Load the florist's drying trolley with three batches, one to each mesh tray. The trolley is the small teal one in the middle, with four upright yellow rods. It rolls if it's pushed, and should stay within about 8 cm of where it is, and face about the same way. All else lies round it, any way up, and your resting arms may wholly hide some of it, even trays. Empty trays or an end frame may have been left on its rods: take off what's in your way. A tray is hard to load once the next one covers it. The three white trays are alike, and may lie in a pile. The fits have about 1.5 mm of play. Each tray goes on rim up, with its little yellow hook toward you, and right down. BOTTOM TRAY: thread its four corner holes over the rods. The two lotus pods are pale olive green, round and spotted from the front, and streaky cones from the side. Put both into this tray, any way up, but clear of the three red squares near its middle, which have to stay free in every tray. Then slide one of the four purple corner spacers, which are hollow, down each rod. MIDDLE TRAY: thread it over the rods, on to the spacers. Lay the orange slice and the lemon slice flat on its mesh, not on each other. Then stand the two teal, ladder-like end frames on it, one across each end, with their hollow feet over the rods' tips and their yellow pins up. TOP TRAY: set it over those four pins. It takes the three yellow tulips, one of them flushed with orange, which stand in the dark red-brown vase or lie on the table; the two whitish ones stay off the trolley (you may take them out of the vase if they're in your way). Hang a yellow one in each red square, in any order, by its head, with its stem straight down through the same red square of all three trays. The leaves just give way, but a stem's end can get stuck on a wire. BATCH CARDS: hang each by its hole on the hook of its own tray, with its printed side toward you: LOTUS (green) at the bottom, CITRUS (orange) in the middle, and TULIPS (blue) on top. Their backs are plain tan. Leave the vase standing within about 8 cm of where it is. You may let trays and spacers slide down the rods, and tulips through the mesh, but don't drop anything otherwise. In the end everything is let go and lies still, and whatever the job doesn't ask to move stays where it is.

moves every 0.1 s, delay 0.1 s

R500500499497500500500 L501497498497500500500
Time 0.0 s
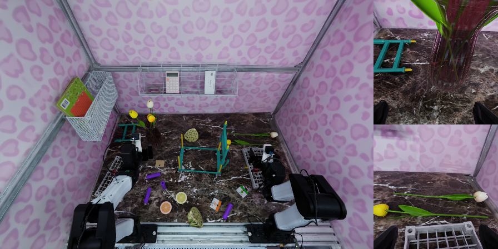C551 R598691364508515599599492494093 L437686369498546589600501502093

R500501499495500500500 L502493496494501500500
R499496500492500501500 L504485494491501499500
R497493503491499501500 L506474495490501499500
R495491509490498501500 L510471494489502499500
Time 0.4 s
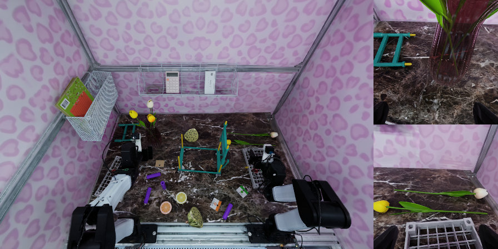C551 R598691364508520598600492494093 L437685368498552585600501502093

R493494513488498502500 L514476492487503499500
R490500515485497502500 L515482487485504500500
R487500515484496502500 L515482483484504500500
R487497512484496502500 L514480479484504500500
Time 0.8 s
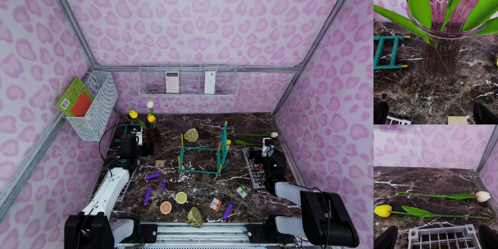C551 R597687368506528596600493496093 L441676367502560580600500498093

R486494509484496502500 L513478476484503500500
R486491505484496502500 L512478472484503500500
R485489503484496502500 L512478468484503501500
R485488498484496502500 L510478464484503501500
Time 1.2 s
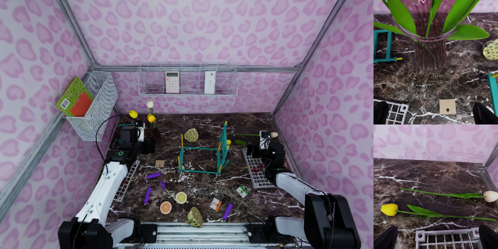C551 R593684373502541591600493500093 L446667363505570571600500493093

R485486495484497502500 L509478461484503501500
R486484490484497502500 L507478457484503501500
R486482487485497502500 L506477454484503502500
R487480482485497502500 L505476454486504502500
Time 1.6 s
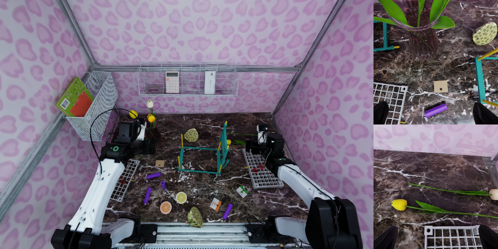C551 R589679373499553585600494505093 L449659354507578562599499489093

R487479479485497502500 L504475454487503502500
R487477475484497502500 L503476463491503501500
R488476472484497501500 L503476471495502501500
R488477466484497501500 L501485480497501501500
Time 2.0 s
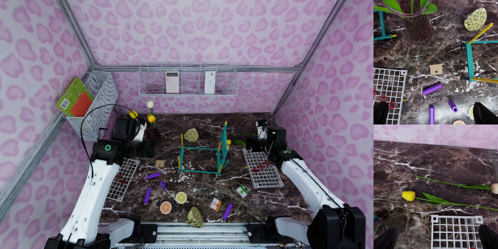C551 R586672369496564577600495508093 L451650344509583554599499484093

R489477462484497501500 L500493486
R491477457484497501500 L498498491
R492475455484497501500 L498497494
R493476451484497501500 L499496496
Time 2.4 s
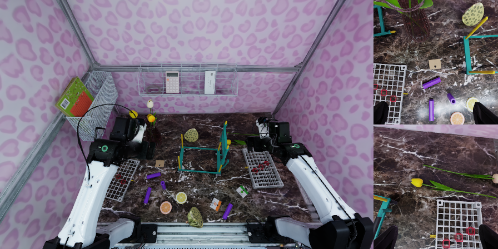C551 R583664361494573568599497512093 L452649341509585552599500483093

R493478451484497501500 L499495496
R495484458487498501500 L499495497
R496486463489499500500 L499495498
R497487467491499500500 L500496499
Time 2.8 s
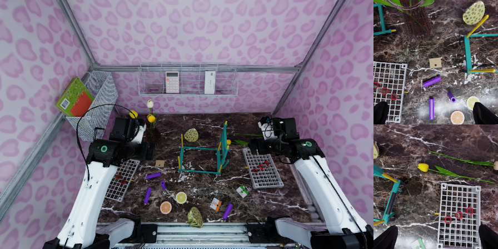C551 R582657351493581558599498515093 L452648340509585552599500484093

R497485470493499501500
R499484474495499501500
R499487479497499501500
R498487483
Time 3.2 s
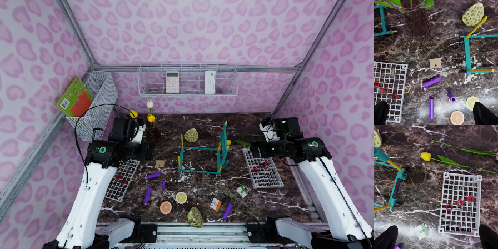C551 R581654344493585553599499516093 L452647340509585553599500484093

R497487487
R496485489
R496484490502499501500
R497485490
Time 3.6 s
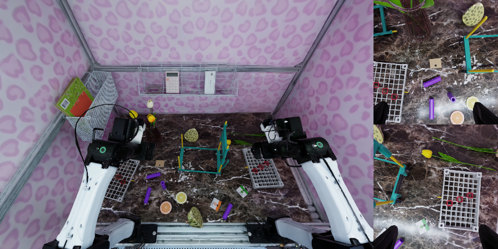C551 R581652342492585552599499517093 L452647340509585553599500484093

R498486490
R499487492
R499490493
R499492493
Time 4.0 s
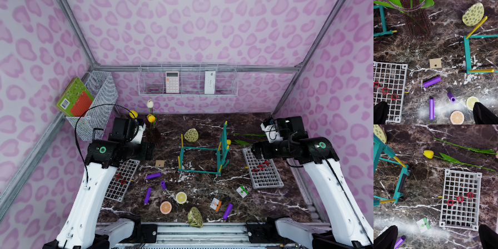C551 R580650341492585552598499518093 L452647340509585553599500484093

R499492494
R499492494
R500493495
R500495497
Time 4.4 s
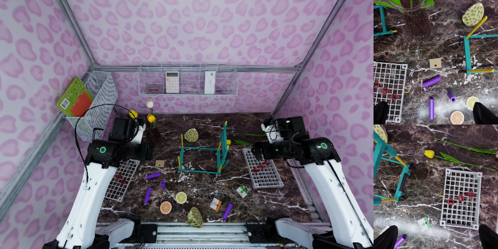C551 R580649340491585552598499518093 L452647340509585553599500484093

hold
hold
hold
hold
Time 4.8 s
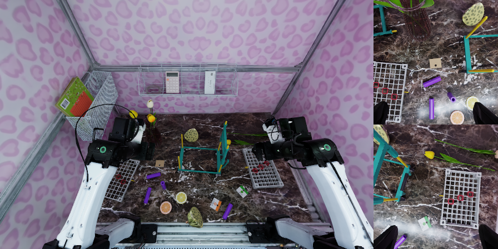C551 R580648339491584553599500517093 L452647340509585552599500484093

hold
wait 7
R497499509503502505493 L494509504498501502491
R494499517506505509493 L488519508496502505491
R491499525508508514483 L481531510493503507480
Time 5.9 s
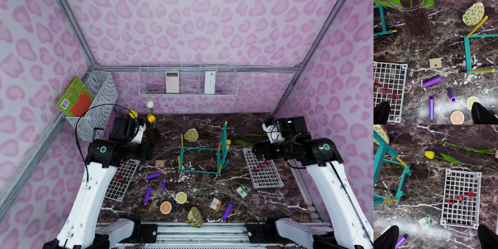C551 R580648340490584554599501517088 L451648341508585552599501484087

R488502529509509516487 L477540510490504508484
R490501526508509515493 L480537508491504507491
R490501525508508516486 L480536505491505507483
R491501525508508516486 L479537502491505506483
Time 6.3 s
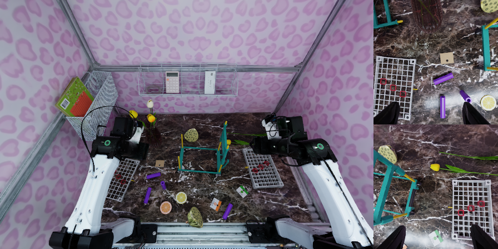C551 R577648347485578560599512510071 L444658344502590544598506484066

R491504523507507516492 L478538500490504505491
R492503522507507516486 L477541498489504505484
R492501522508507517486 L478542496489504504484
R492500521508507516493 L479539494489504503491
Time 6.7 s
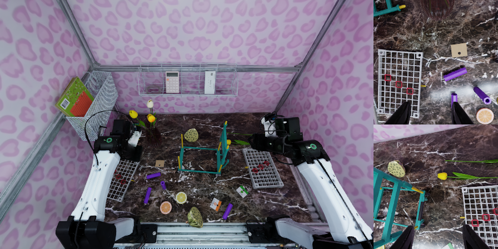C551 R574651352479573565597525503051 L437668344497594535598510482042

R492499520508506516491 L479540491489504502486
R492498520508506517491 L478540488488504502486
R493497518508505516495 L480540486488504501493
R494498517508505517500 L481540484488505500495
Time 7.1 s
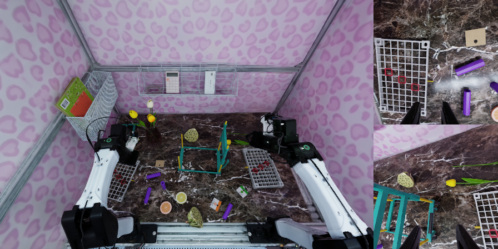C551 R571653357473567569592539499040 L430679342495597524598510481025

R494497517508505518500 L482541481488505499495
R494496515508505517500 L483538480488504498500
R493494514508504518500 L485539478488503497500
R493494514509504519500 L486540477489503497500
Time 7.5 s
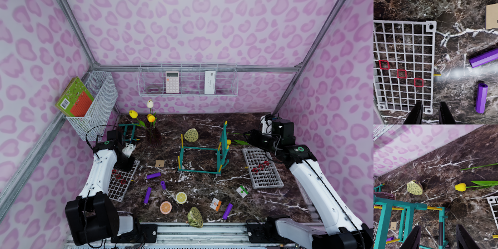C551 R569655362467560573585552495040 L423690338494599513597508479021

R495494512508503517500 L490535478490503496500
R494494511508503519500 L493534480492502496500
R493492511509503521500 L496533482493501496500
R493494509509502523500 L501531481493501496500
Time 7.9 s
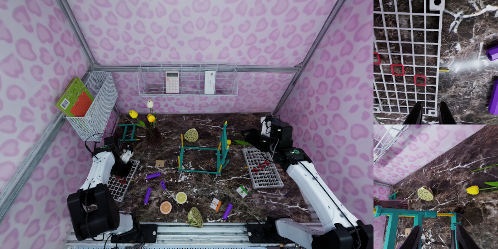C551 R567656365461551576575566494040 L418700333496600505598505479021

R493493508509502524500 L504527482493501496500
R493490506510501524500 L505517487495501496500
R493487504510500525500 L504511489496501497500
R493487500510499524500 L504508490497501497500
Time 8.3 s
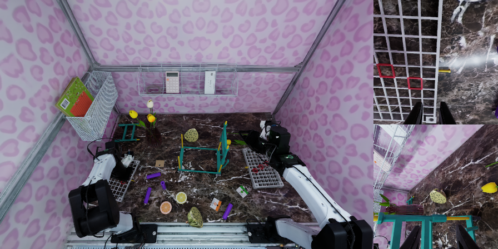C551 R565660367454541579559581493040 L418706331497600502598504479021

R494487497510499524500 L504507489496501497500
R493487493510497523500 L504507488496501496500
R493487490509497523500 L505507488496501496500
R491488485509495522500 L505506489496501497500
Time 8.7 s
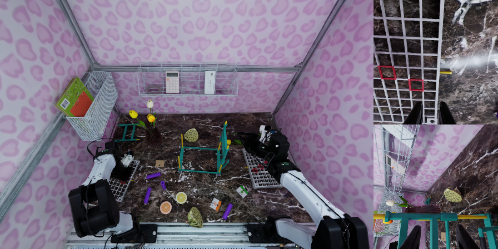C551 R563662366446527580539592495040 L417706331497600502598504478021

R488490481508493521500 L504504493497501498500
R486493475508492520500 L503502496
R485494472507491519500 L502501497
R485495468507491517500 L502501497
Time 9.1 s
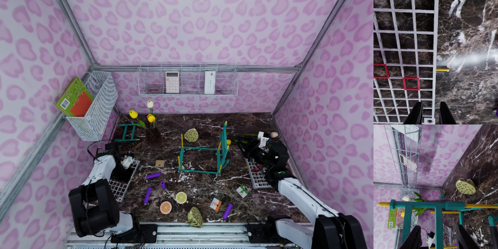C551 R560665361439515578520598497040 L418708329499600500597501478021

R485494469507490516500 L501500498
R489491476507493512500
R491493480506494509500
R492495483505496507500
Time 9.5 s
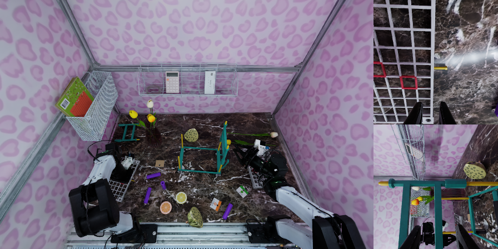C551 R555667353432505573506600498040 L419708328499600499597501477021

R493500484504496506500
R493501489503497504500
R494500494503498503500
R493502497502499502500
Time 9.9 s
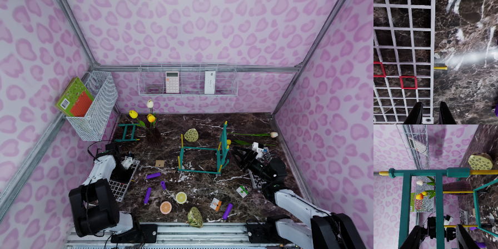C551 R553667350429501571501600499040 L419708328499600499597501477021

R496502497
R496503498
R497502500502501500500
R497504501501500500500
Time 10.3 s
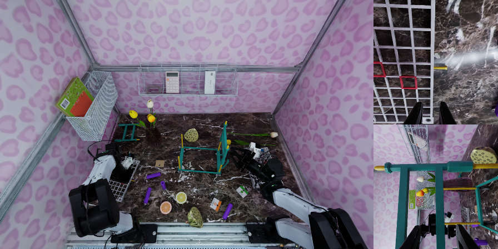C551 R550668349427500569499600499040 L419708328499600499597501477021

R499502501
hold
R501496500503501500500
R502495500504502500500
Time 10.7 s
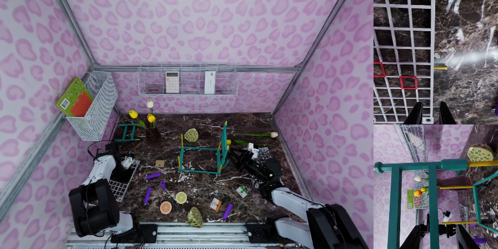C551 R549670349427502568500600497040 L419708328499600499597501477021

R502496500504502500500
R502496500503502500500
R502498500
hold
hold
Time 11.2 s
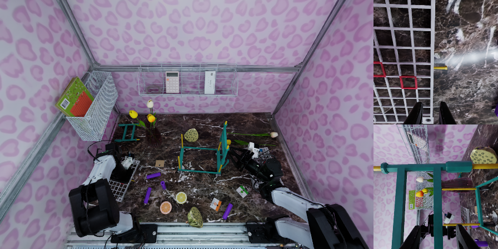C551 R549668350428500569499600499040 L419708328499600499597501477021

R500501498
R500501498
hold
hold
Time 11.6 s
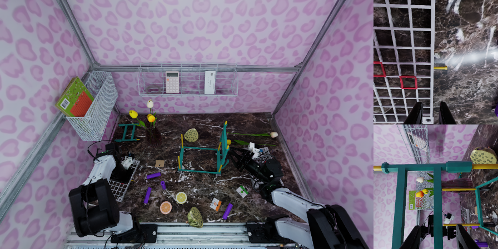C551 R549668350428500569499600500040 L419708328499600499597501477021

hold
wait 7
R498500504
R495499507501500500500
R492498511
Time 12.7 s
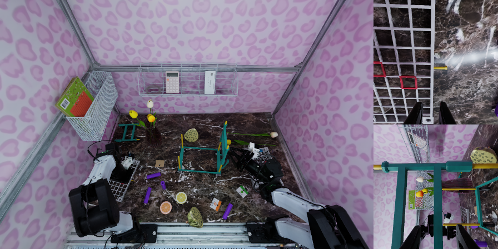C551 R549668349428500569500600500040 L419708328499600499597501477021

R489496515
R488490517504501501500
R488487517505501502500
R490487515505501502500
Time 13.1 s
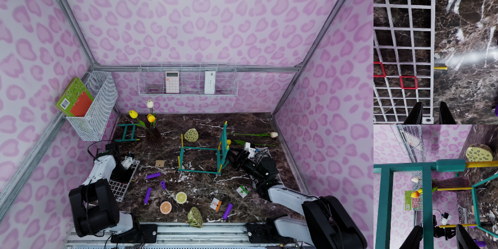C551 R545671352427503568501600496040 L419708328499600499597501477021

R492488514505501502500
R494487512505501502500
R495488511504501501500
R496488508504501501500
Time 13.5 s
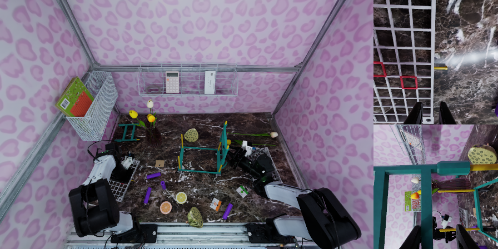C551 R543671354427502568501600497040 L419708328499600499597501477021

R497489507504501501500
R499491507503501501500
R499491507503500501500
R499491506503500501460
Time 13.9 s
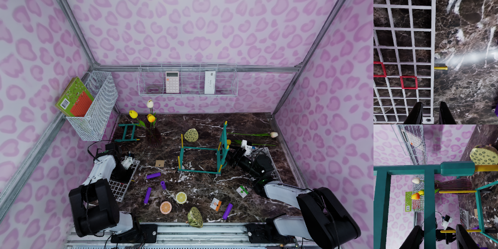C551 R542671355427502569501600498040 L418708328499600499597501477021

R499492506503500501460
R500496505501500501483
R500502503499500500490
R501500502500500500490
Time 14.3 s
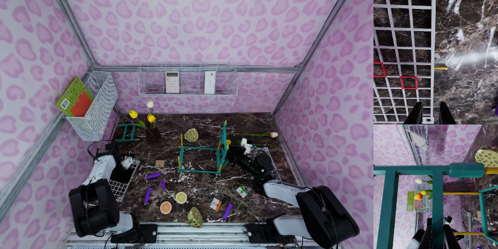C551 R542668356427499569500600501011 L418708328499600499597501477021

R500500501500500500490
R500499501499500500490
R500498500498500500490
R500495500497500499490
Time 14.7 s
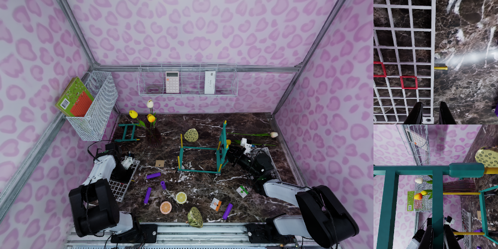C551 R542668356427499568500600501011 L418708328499600499597501477021

R500492500496500499490
R501485498496500499490
R501478498
R501471498501501501490
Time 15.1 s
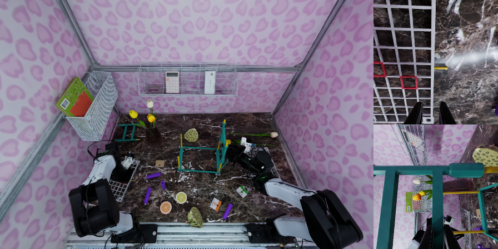C551 R541667356427504568501600496011 L418708328499600499597501477021

R502467498503501501490
R502470498504501502490
R502471498504501502490
R502479497504501502490
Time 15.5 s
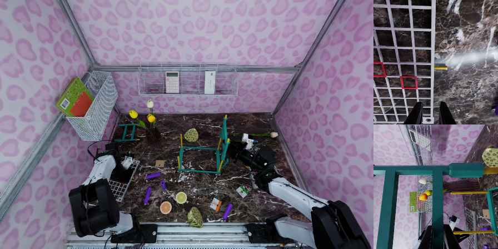C551 R541659356427502568501600497011 L418708328499600499597501477021

R502484497503501501490
R502488497503501501490
R502488498503500501490
R502487498504501502490
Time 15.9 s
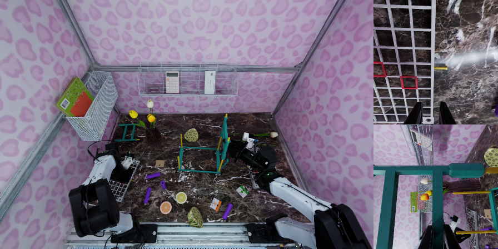C551 R541658356427503568501600497011 L418708328499600499597501477021

R501486498505500502490
R501487498504500502490
R501489499504500501490
R501491499503500501490
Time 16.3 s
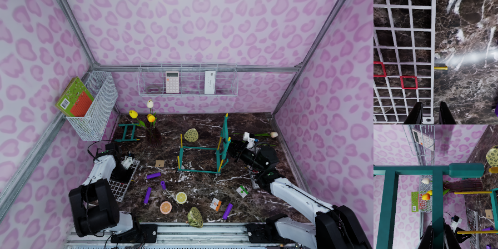C551 R542656356427502568500600498011 L418708328499600499597501477021

R500494500
R500498500
hold
hold
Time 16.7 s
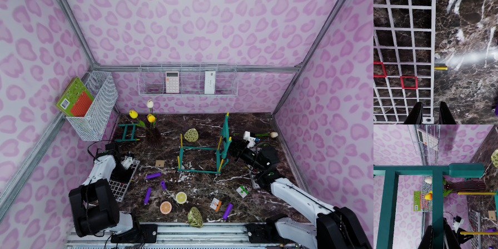C551 R542654356427499568500600501011 L418708328499600499597501477021

hold
R500502501
R500502500
R500502500
R500502500
R500502500
R500502500
R500502500
R500502500
R500502500
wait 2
R505507509500503495490
R510512517501505490490
R517517528501508483490
R521521534501509478490
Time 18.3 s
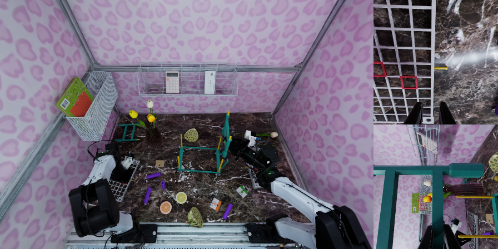C551 R544655359429502571504600501011 L418708328499600499597501477021

R516517525501507482490
R518519524500506481490
R520522525500506480490
R519518523500505483490
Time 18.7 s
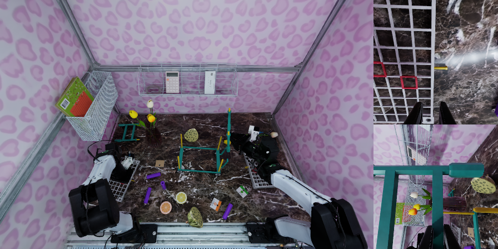C551 R550659367436512576520598502011 L418708328499600499597501477021

R521519524499505482490
R524520524499505480490
R521517521499504483490
R525520521498504481490
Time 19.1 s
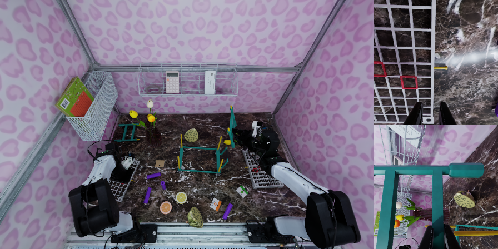C551 R557663376444522580536593500011 L418708328499600499597501477021

R527523520497504480490
R524520518497503482490
R527522518496503481490
R529524517495502480490
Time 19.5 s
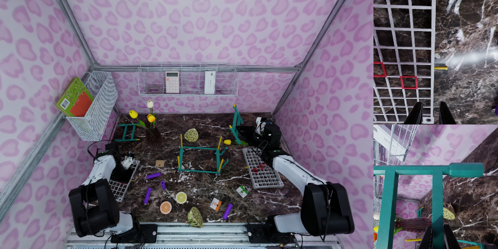C551 R566667383452531582550586497011 L418708328499600499597501477021

R526521515495501483490
R530523513494501482490
R531525512493500481490
R527523510494499483490
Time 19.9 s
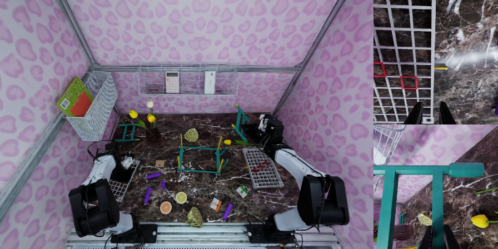C551 R575671388461541582563577492011 L418708328499600499597501477021

R530525509493499482490
R532527507492498482490
R529523506492498484490
R532524505491498484490
